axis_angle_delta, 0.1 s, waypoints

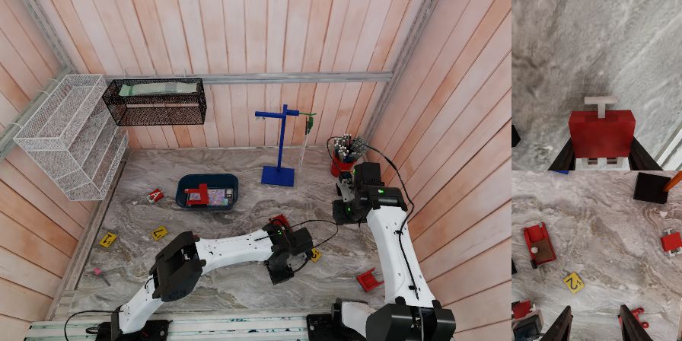R 267 -325 209, 38 3 -93, 7 -100 0, 44. L 154 -131 40, -2 -9 -100, -95 -31 4, 46. Camera -114 -51 893, 64 -2 -77, -3 -100 0

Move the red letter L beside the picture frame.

right position: 0.0 -0.1 0.0; rotation: -0.32 -0.11 -0.94 0.4; gripper: 4.5
left position: 3.5 -0.9 5.9; rotation: -0.98 -0.09 -0.17 22.9; gripper: 4.0
